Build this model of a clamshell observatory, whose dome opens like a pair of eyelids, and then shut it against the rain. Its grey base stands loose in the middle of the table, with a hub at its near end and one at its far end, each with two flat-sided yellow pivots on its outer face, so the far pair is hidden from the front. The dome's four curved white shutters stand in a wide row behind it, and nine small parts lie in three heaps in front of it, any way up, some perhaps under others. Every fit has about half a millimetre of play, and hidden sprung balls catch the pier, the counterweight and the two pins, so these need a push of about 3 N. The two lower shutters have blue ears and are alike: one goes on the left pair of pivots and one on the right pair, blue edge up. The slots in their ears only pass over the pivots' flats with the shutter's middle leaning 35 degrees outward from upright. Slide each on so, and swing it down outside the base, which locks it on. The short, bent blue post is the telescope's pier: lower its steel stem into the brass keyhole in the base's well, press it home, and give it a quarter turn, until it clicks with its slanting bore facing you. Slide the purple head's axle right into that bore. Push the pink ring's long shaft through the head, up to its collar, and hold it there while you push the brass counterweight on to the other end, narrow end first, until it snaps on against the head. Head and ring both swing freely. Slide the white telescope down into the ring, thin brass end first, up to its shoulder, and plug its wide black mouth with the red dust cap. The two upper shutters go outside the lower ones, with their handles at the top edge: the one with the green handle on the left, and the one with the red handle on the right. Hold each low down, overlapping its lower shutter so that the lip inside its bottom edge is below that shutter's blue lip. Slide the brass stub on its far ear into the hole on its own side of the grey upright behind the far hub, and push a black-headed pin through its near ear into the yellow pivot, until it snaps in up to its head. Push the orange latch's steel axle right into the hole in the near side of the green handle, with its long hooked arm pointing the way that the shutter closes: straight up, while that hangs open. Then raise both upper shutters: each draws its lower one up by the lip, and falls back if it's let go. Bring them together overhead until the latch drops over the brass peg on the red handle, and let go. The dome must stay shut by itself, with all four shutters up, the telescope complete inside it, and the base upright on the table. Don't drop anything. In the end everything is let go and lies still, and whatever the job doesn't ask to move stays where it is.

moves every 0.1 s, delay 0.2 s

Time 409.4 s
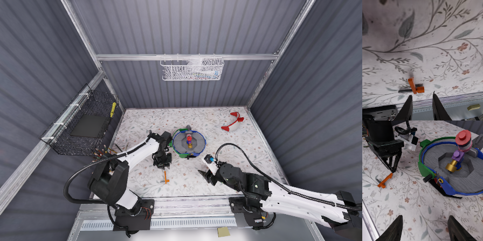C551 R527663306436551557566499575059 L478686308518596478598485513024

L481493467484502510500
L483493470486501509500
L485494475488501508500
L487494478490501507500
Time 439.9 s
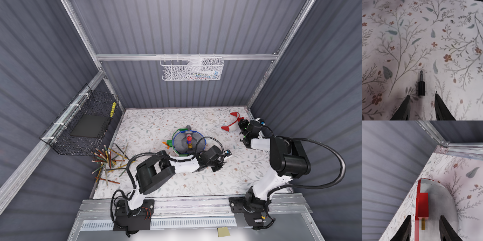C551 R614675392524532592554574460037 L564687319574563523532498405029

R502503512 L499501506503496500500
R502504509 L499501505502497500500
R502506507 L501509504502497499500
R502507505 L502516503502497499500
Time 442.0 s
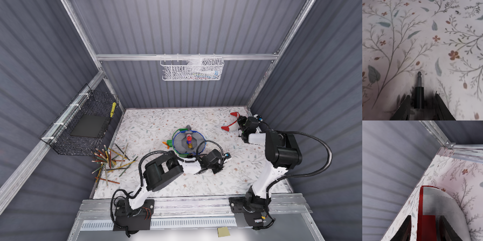C551 R616677401524531592555573460037 L567696320575562523532497405029

R500503499 L501503506502496500500
L500503505502497501500
L500503505502497501500
L500503505502497501500
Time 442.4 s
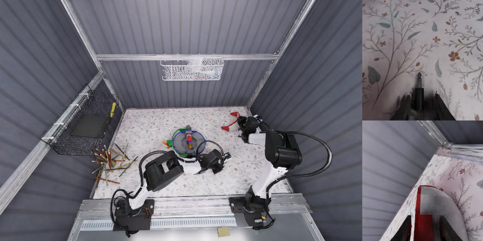C551 R616677401525533591555573459037 L567696320575561524532497405029

L500503505502497501500
L500503505502497501500
L500503505502497501500
L499503504502498501500
L498503504
L498503503
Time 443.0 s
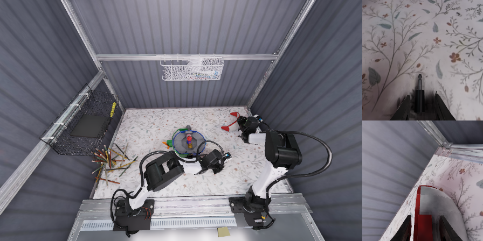C551 R616678401525533591555573459037 L568696320575561525533498406029

L498503502
L497503502
L497503502
L497503502
L497503502
L497503502
L498503501
L498503500
R500500500500500500470 L498502500499499501471
R500500499500500500470 L498501500499499501471
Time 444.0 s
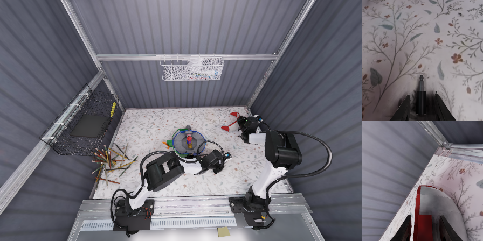C551 R616678401525533591555573459037 L568696321575561526533499406029

R500500500500500500486 L498501499499500501488
R500501499500500500492 L498501498499501501490
R500501499500500500492 L499501497498501501490
R500501499500500500492 L499501497498501501490
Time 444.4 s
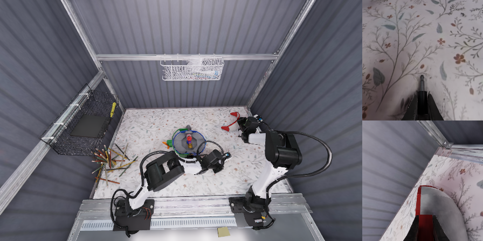C551 R616677401525533591555573459016 L568696321575561528535500406012

L499501497
L499501497
L499501497
L499501497
L499501498
L499501498
L499501498
L499501498
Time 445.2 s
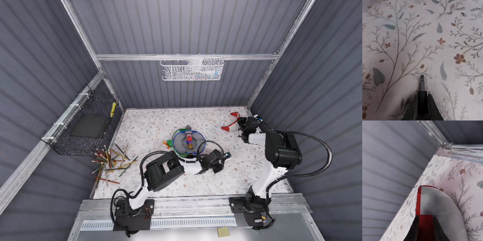C551 R616677401525533591555573459016 L568696321574561528535500406011

L499501498
L499501498
L499501497
L499501497
L499501498
L499501498
L499501498
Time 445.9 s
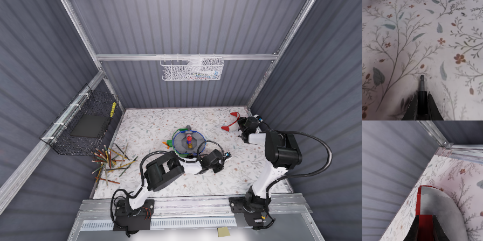C551 R616677401525532591555573459016 L568696321574561527535500406011

L499501498
L499501498
L499501498
L499501498
L499501498
L498501498
L499501498
L498501499
R499491498 L498490495
R499482497 L498479490
R493478488500498501490 L497468488
R488474479501497502490 L498458489
R481475470503495503490 L497452493503499496490
R475476467505494503490 L497446498505498493490
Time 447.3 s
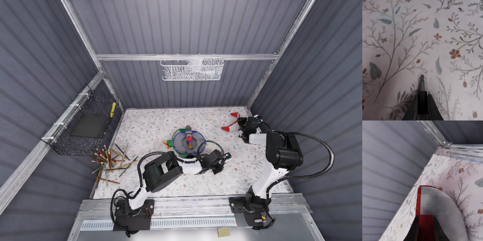C551 R616677399525534591555572458016 L566696318571566524534498406011

R473477472506493504490 L497447502506497492490
R469477473507491504490 L490450502506496492490
R467476474508491505490 L483453502505495493490
R467476473509490505490 L480454502505494493490
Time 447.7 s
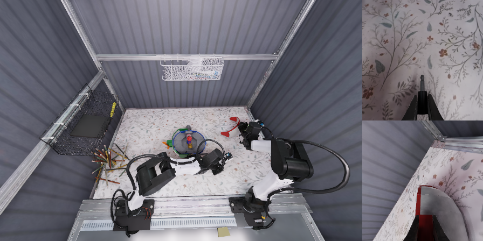C551 R611676386521537590555572458016 L563687315571567523534497406011

R465474474509489506490 L478450505506493492490
R465473474510489506490 L476449507507493491490
R465472476510489506490 L474451508507492492490
R464471477511488506490 L470452510507491492490
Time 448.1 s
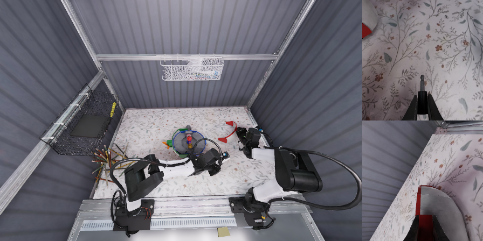C551 R604677376514538592555574461016 L557681313570567524535496407011

R463469478511488507490 L467453512507490492490
R464470478511488507490 L466456512507490493490
R462469480511487508490 L464458512507490493490
R461472480509486508490 L463460512507489493490
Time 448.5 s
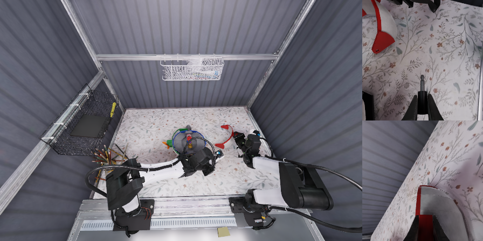C551 R593675365502536593555577469016 L545671311570566528540497408011

R459474480508485508490 L460463511506489493490
R458475482507484508490 L459465512506488493490
R458475485506484509490 L457468512507488494490
R458476487505483509490 L456471512507487494490
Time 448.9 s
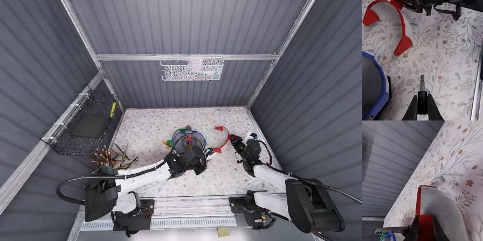C551 R582671358489531594554582480016 L533664311569564534546497411011

R469479491504487508490 L470477511507490495490
R469479494504488508490 L469481512506489495490
R466478496504487508490 L466485513506489495490
R460475496505485508490 L457487513506487495490
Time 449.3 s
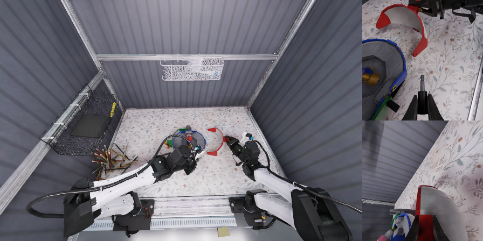C551 R572669354475529592552585488016 L521659311567562540553497415011

R460473499506487508490 L455486514508486494490
R463473502506490507490 L458488514508486494490
R467472506507492507490 L462492514508487495490
R476467509509495507490 L473492513507489495490
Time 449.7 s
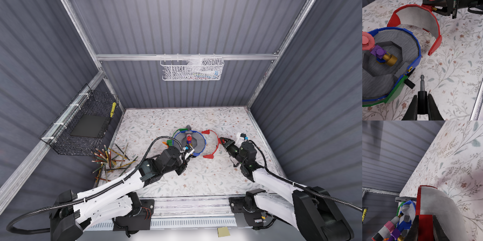C551 R562669351463530588549587491016 L507659312563562547561497421011

R482464511510498507490 L479492513507491495490
R484463511511499506490 L483492514507491495490
R483464510511500506490 L484493514507492495490
R483464510511499506490 L487491513508493495490
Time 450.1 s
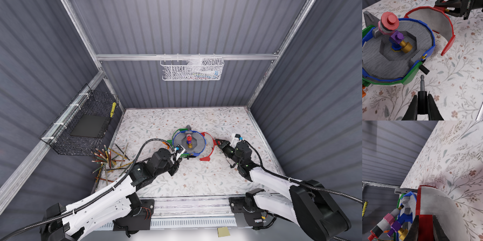C551 R556672349458532585549587491016 L498661313559561552568497427011

R484464509511499507490 L489490513508494495490
R484464509511498507490 L492488512508494495490
R484464509511498507490 L493487512508495495490
R484464509511497507490 L493487512509495495490
